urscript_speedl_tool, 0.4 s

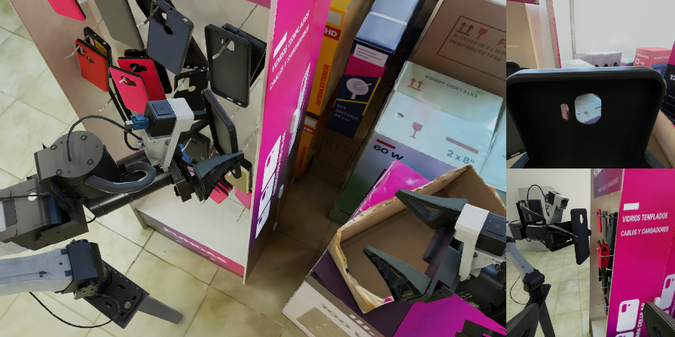R 173 460 146, -81 -5 59, 59 6 81, 92. L -42 453 269, 87 3 49, 49 -1 -87, 74. Camera 809, 0 90 44, 100 0 0

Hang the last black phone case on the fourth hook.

speedl(in_tool([-0.001, 0.000, 0.000, 0.00, 0.00, 0.00]), a=5) # right
rq_move(0) # right
speedl(in_tool([0.028, -0.090, -0.013, 0.68, 0.03, 0.03]), a=5) # left
rq_move(90) # left
